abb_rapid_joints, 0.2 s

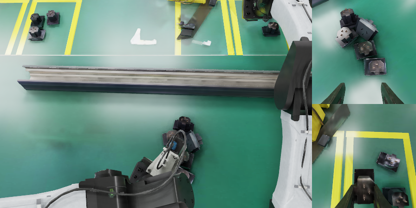R joints -1 143 128 -36 0 -3, 636 -242 77, 63 -2 -78, 2 -100 3, 29. L joints -77 60 35 -41 -23 -41, 115 20 87, 47 -29 -84, -51 -86 1, 55. Camera -5 1 699, 44 7 -89, 4 -100 -6
T_ROB_R: MoveAbsJ [-1.1,143.2,128.2,-35.9,0.4,-2.9], vmax, fine, tool0;
T_ROB_R: g_MoveTo 29.2;
T_ROB_L: MoveAbsJ [-77.4,60.0,35.4,-41.0,-23.1,-41.4], vmax, fine, tool0;
T_ROB_L: g_MoveTo 55.0;

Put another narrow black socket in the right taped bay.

T_ROB_R: MoveAbsJ [-1.9,145.2,130.7,-36.6,-1.2,-3.3], vmax, fine, tool0;
T_ROB_R: g_MoveTo 0.0;
T_ROB_L: MoveAbsJ [-84.6,65.1,37.9,-39.9,-28.5,-51.6], vmax, fine, tool0;
T_ROB_L: g_MoveTo 55.8;
